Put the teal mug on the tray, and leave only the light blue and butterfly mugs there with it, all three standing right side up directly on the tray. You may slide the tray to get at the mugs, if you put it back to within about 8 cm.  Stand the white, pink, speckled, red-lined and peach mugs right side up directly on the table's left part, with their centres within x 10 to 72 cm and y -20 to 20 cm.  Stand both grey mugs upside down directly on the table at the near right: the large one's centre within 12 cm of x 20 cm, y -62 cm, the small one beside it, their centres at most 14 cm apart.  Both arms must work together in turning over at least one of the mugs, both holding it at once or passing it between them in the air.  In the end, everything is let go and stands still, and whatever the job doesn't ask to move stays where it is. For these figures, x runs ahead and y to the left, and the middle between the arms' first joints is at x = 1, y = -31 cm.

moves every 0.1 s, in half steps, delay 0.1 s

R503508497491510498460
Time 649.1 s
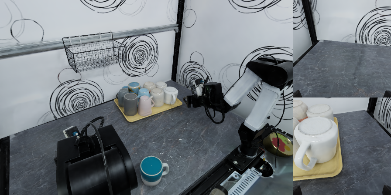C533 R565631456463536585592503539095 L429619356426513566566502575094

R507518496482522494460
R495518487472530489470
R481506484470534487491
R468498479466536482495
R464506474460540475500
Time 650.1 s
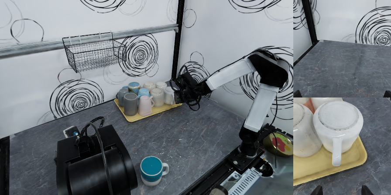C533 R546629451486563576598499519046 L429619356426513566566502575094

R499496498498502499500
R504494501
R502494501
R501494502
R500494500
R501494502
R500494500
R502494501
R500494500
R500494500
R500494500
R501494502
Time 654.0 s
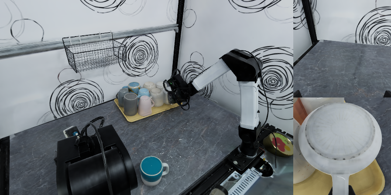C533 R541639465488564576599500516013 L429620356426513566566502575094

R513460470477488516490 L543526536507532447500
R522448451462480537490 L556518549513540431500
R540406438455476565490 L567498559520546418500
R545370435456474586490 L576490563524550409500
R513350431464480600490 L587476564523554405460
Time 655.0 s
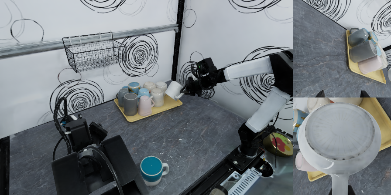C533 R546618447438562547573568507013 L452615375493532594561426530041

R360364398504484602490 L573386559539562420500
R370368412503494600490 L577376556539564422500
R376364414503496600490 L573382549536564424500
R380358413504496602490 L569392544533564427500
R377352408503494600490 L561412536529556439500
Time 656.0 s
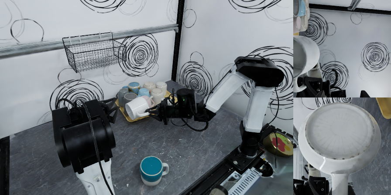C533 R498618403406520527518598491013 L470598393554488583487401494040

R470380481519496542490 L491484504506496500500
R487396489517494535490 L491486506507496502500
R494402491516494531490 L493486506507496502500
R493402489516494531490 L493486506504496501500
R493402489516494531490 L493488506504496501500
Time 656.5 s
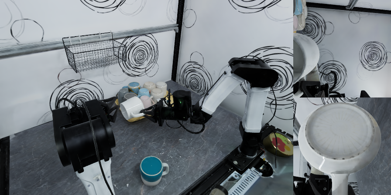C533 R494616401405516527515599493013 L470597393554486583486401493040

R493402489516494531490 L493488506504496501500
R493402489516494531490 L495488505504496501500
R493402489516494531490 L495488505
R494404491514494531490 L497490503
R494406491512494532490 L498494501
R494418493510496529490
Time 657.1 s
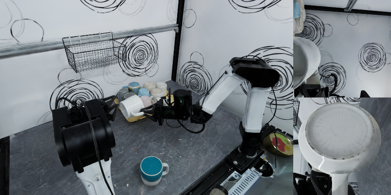C533 R494613400405513527512599496013 L469596394553485584486401491040

R497442495507496521490
R499468496504498514490
R499492496
R499504498
R499510498
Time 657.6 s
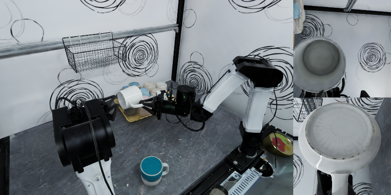C533 R493602400403500526500600500013 L469595394552485584486401491040

R500514500
R500514500
R500514500
R500514500
R500514500
R501512502
R500514500
R501512502 L499504521498496501500
R501512502 L496510540496492501500
R500510500 L508506562496490501500
R502506501 L520510575494492500500
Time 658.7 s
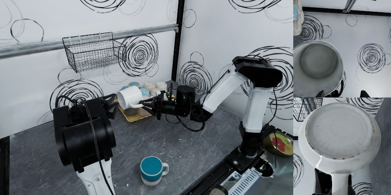C533 R493603400403500525500600500013 L469594397551484584487401489040

R502506501 L530518575491494498500
R502504499 L531518572491496498500
R502504499 L523516558492496500500
R502504499 L518514547494498502500
R502504499 L514512521496502501500
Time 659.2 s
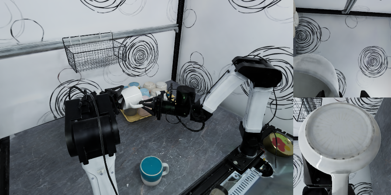C533 R493603400403500525500600500013 L476591409550484585487401489040

R502504499 L515508502498506501500
R502504499 L514510496498506501460
R500504500 L514510496498506501460
R501510502 L514508496498506501482
R501518502500500492490 L514506496500506500490
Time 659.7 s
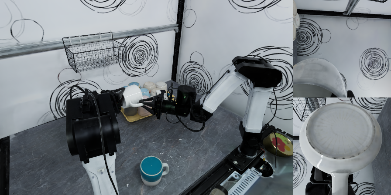C533 R493601399403497525497600500013 L476592410550485585487401490011

R501518502500500492490 L514504496500506500490
R501516502500500492490 L514504496500506500490
R501516502500500492526 L512504497
R501516502498500492526 L512502497
R501514502498500494521 L510500497
R500508500 L498494499
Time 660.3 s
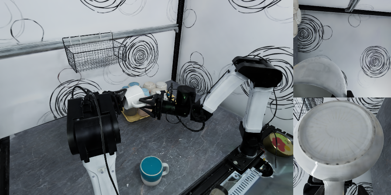C533 R493603400403499525499600500038 L479593410554486583486401492010

L485492500504496501491
L488490501504494501491
R515498496502500501500 L483492484503500503491
R530496490503498503500 L477494469500504506491
R563524473513486486500 L468536448482502519491
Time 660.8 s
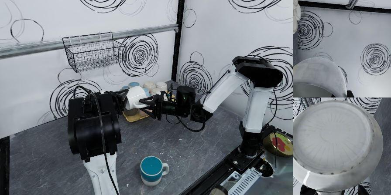C533 R494604399403501525501600500038 L480594409555487582486401493010

R586548457522472474500 L464570433470500535491
R603556469542454462540 L468578415462500543491
R607560489557442456540 L471576404461502547491
R590540528567438458537 L464582392457498550491
R576528544570436461517 L459594381452496552491
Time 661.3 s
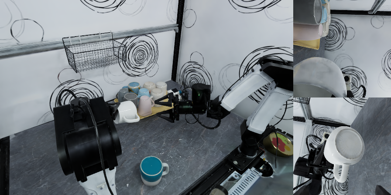C533 R513608399401513510515596522081 L470605397551512585506401511010

R555538562564438461509 L455592365450498552491
R544546573558442462500 L455584352448502555491
R535554578552446462500 L453578335442506556491
R531562581546450461500 L454570324440510557491
R530556583544452462500 L444554318435510560491
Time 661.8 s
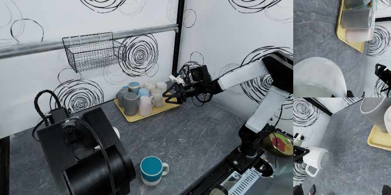C533 R522610422406534496524573564093 L455620374532552580537416540010

R532552585546452461500 L438540318430508564491
R541560595550452454500 L431520324428506566491
R550570605554454445500 L426504329426502567491
R554574612557452440500 L441504346432502555491
R557572615557452440500 L455510359437500545491
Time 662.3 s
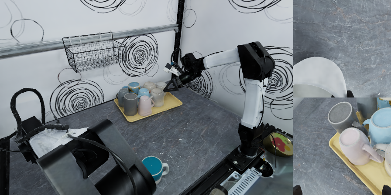C533 R526615452420560495518531593093 L435626341493586550563465569010

R551564600548456446500 L470506402456500530491
R546558587539462453500 L479498437473502522491
R535548555522476465500 L500498469485502506491
R524540535510486477500 L515498486495502495491
R512532507497494488500 L518498491496502493491
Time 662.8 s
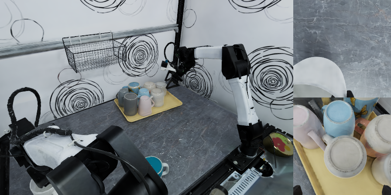C533 R530618472434576503502498600093 L429625332479591537565485574010

R498520494491498496500 L520498491498502492491
R497520490487502497500 L520498491498502492491
R499522490485502498500 L520498491496504493491
R500522492487502497500 L520498491496502493491
R502522491487502497500 L520498491498502492491
R499524490485502498500 L518498491498502492491
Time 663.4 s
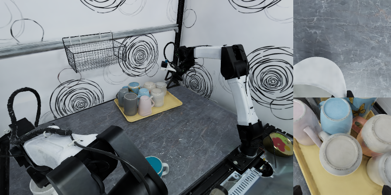C533 R530618474436576504499494600094 L429625332479591536565485574010

R502524491485502498500 L516496492498502494491
R500522492487502497500 L511496495
R499516490489502499500 L505496497
R500506492492502500500
R499500496
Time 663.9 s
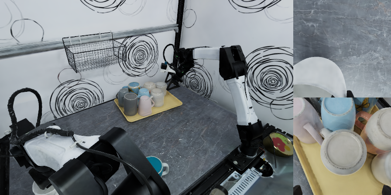C533 R531621473437578501500499600094 L432625331482592536565484574009

L496496501
L496496501
L494496502
L494496502
L496498501
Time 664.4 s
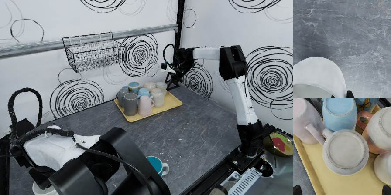C533 R530621472437577500501501600094 L432625331482592536566484574009

hold
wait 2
R490522511504502501500 L491512506501500504491
R481546522506506500500 L484526510503500505491
R474580525506506498500 L486546510
R468612521503506495500 L493568504
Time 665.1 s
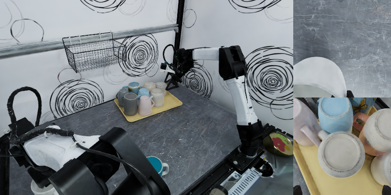C533 R529624475435576502502499600094 L429625332478590538566485573009

R461596516503504495500 L503574497
R455568518505504497500 L505568497497500495491
R454532512507504496500 L505554497497500497491
R454512508505504497500 L505548497497500497491
R459502502505504495500 L509534494497500495491
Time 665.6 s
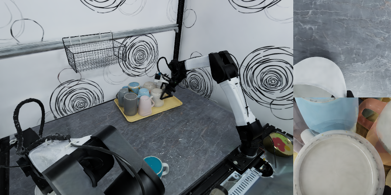C533 R521639475436577499502503600094 L430633332480590538566484573009

R466504496502502491500 L511522493495500495491
R483502498503500495500 L511518493495500495491
R494500502504498499500 L511518493497500495491
R505502503 L511518493497500495491
R505502503 L511518493497500495491
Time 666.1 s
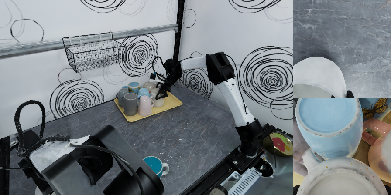C533 R515638474436577499501502600094 L430634332480590537566484574009

R504502501504498499460 L511518493495500495521
R502502499504498499460 L511518493495500495521
R504502499504498499460 L511518493497500495517
R502502499504498499460 L510518491495500495500
R504502499503500497460 L512518491495500495500
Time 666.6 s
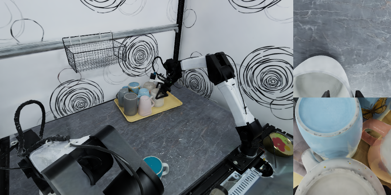C533 R515638474436577499501502600090 L430634332479590538566484573029

R504502501 L510516491495500495500
R506474492499500498490 L519500487491500490500
R508444483496498499490 L526484481490500486500
R525410471486502504490 L535442493499504480500
R541378460479506506490 L539400508511508479500
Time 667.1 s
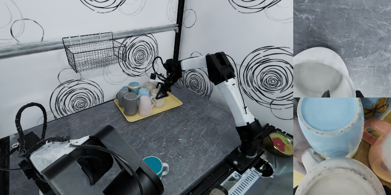C533 R516638473436577498500503600090 L433636330484593534565484574029

R556332452474512513490 L543372547537504459511
R563294448473516524490 L555370568558500437511
R536280423463524534490 L561386608570504428506
R503286394453528543490 L568398641578508428500
R455312375448530553490 L586416655576512426500
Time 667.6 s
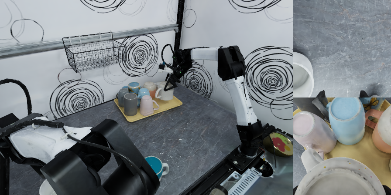C533 R528618467435576494511517598090 L437616341505582557559452564039

R418338368445530560490 L595422659575514425500
R393364369441528561490 L593422649570516426500
R384372371441528561490 L590426638564516428500
R389378391445534560490 L576424617556516438500
R393380408449540559490 L566420601553516449500
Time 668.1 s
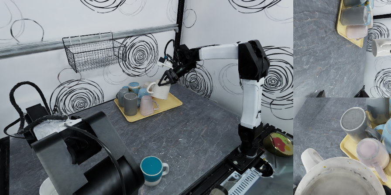C533 R515603437418556487526555579090 L456608371540542581530410532039

R399374421449540565490 L553418585547514457500
R401370431448542569490 L548420574544512462500
R405384446441542573490 L538422573541506467500
R406394458435542577490 L525422574538498470500
R421406481434542579490 L521418571537500474500
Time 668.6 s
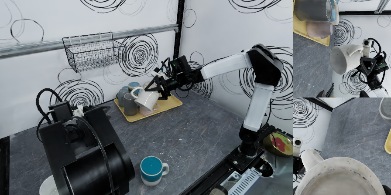C533 R501604418408538490529583547090 L464601384549516585510401513039

R430414502432544582490 L517414566538500478500
R440434516439542574490 L515434548529502484500
R449444519447538567490 L512450536520502491500
R461434516467528556490 L508460516516504498500
R468424512483518548490 L507468502511504503500
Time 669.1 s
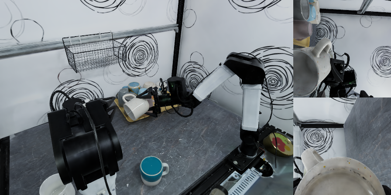C533 R491616414402520504520598501090 L468597394552500585496400502039

R476400510501508543490 L504474501509504504500
R480386509511502541490 L504478501507504502500
R481390507514500538490 L502478501507502502500
R481394507513500536490 L502478501507502502500
R483394506513500536490 L502478501507502502500
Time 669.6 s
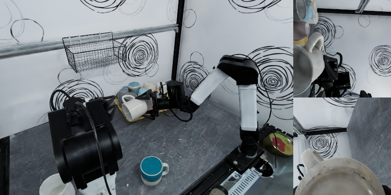C533 R489617414402517508516598493090 L468596394552499585496400501039

R483394506513500536490 L502478501507502502500
R481394507513500536490 L502478501507502502500
R481394507513500536490 L502480501507502502500
R483398506513500536490 L502482501505502503500
R486410504514500531490 L502488501
R494432502510500524490 L502494501
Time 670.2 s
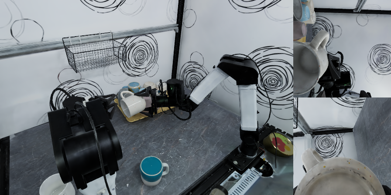C533 R487611415401510508510599495090 L468594394553497585496400499039

R498454499508500516490
R501468498505500511490
R501478498504500507490
R501484498
R501490498
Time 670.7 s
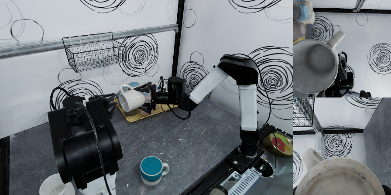C533 R487605415400502508501600499090 L469593394553497585497400499039

R500496500
hold
R501506502
R501506502
R501504502
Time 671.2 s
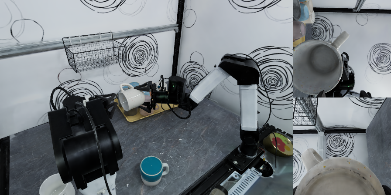C533 R487603415400500508500600499090 L469593394553497585497400499039

R501506502
R501506502
R501504502
R501504502
R501504502
R500504500 L500502516503494503500
R500504500 L501504535503490505500
R500504500 L517514556501490502500
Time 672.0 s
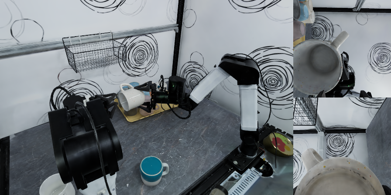C533 R487603415400500508500600499090 L469593395554497584498400498039

R500504500 L527528572494490500500
R500504500 L530542575489492497500
L527542573488492495500
L518534559491492496500
L511526549493494496500
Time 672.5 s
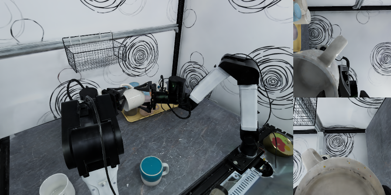C533 R487604415400501508500600499090 L478592406554497584500400497039

L506520523495498495500
L503512505499502496500
L502514499498502494460
L502514499498502494460
R500514500 L500508500499502496482
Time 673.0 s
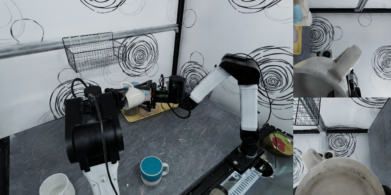C533 R487602415400499508499600499090 L479593410553497585500400497014

R500516500 L500516500494500493491
R500516500 L500516500494500493491
R500514500 L500516500494500493491
R500514500501500496514 L500516500494500493491
R500514500501500496506 L500516500494500493491
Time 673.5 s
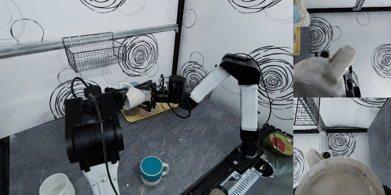C533 R487602415400499507499600498090 L480592410553497585500400496010

R500514500501500498505 L500514500495500495491
R500512500 L500508500
R501510502 L501506498
R501510502 L501506498
R514512498499494498500 L497504482502506506491
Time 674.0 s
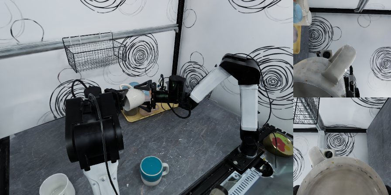C533 R487602415400500507500600501094 L479594410553497585496400499010

R530512496504488499500 L491504467502510508491
R560534515515482486500 L469526461491510521491
R583550542524480473500 L446542460482508534491
R579530566551474466500 L419552457476502543491
R562520556570464459500 L413542452478502551491
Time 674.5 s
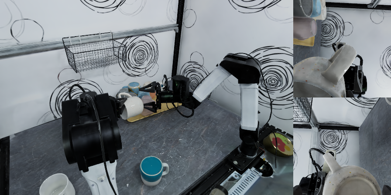C533 R495607421400506503506599510094 L476605405556511582502401511010

R533532541576456451500 L405534454476502558491
R524552535577454447500 L400540456471500561491
R520574536575462437500 L393538447464502567491
R520592544575470431500 L386544437456506569491
R510604539574470429500 L369546427446508572491
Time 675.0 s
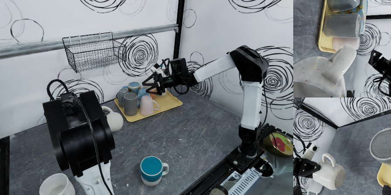C533 R497603436404528497519575563094 L455617398543545578532411533010

R506606530576468426500 L355546418437510574491
R500598523574466429500 L343536415433508577491
R495590520573466431500 L337522414432508580491
R493580512562468438500 L340510416433508577491
R494574510554472445500 L339500420433506577491
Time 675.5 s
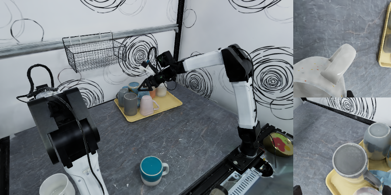C533 R492611447417556506522522595094 L424625390513582556565451558010

R502564501534482456500 L356494430441504567491
R505552495517488469500 L370488439447502559491
R512536489499494482500 L409484453464500543491
R511524487489498490500 L438480467477500529491
R513522486485500491500 L468472479490500517491
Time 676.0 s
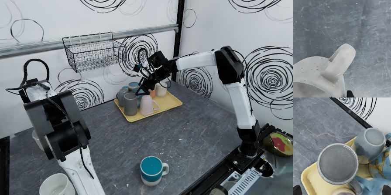C533 R488614450425564513513494599094 L402627384482593532576492565010

R513524486485500491500 L480464495501498510491
R513524486485500491500 L484462496502498508491
R513524486485500491500 L484462496502498508491
R512522484485500491500 L482462496502498508491
R512524484485500491500 L484464494502498508491
R511522485485500491500 L484466494502498508491
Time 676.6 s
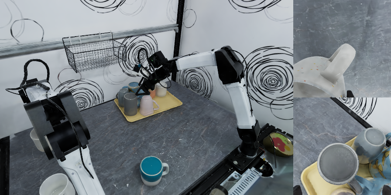C533 R488615450425565513513494599094 L400627384480593530576495565010

R509520487486500493500 L487472491502498506491
R506514490489500497500 L489478490
R504510493493500498500 L491482490
R501504496 L494484491
L497488495
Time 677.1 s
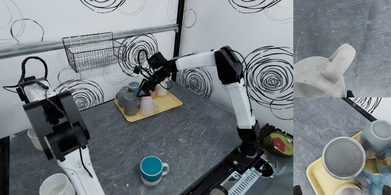C533 R489617448427568509512500599094 L399625384479593531575496565010

L501490498
L502488499
L502490501
L502490501
L502490501
L502490501
L502494501
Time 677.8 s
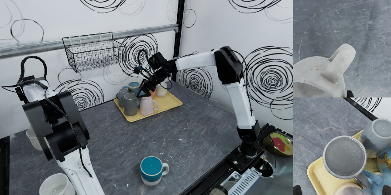C533 R490617447427568509512500599094 L398624383478593531576496565010

hold
L502506501
L502506499
L502506499
L502506499
L502506499
L500506500
L501504502
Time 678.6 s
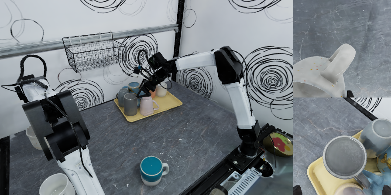C533 R490617447427568509512500599094 L398623383478592531576496565010

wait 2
R482504511503506503500 L494508508503500503491
R467506523505510505500 L488514516506500507491
R447524528503510505500 L488538516506500507491
R435536527503508503500 L488554511503500505491
R436540517502506501500 L492554508503500503491
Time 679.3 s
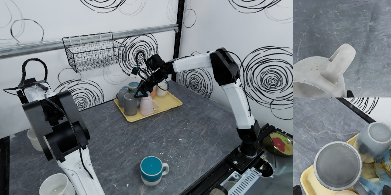C533 R485620451426567511515500599094 L398627383477592532576496565010

R442538509 L493544506501500502491
R458526505 L494532508
R467514507 L495530505500500500491
R486504502502500499500 L498518501
R501498496499496498500 L501504498
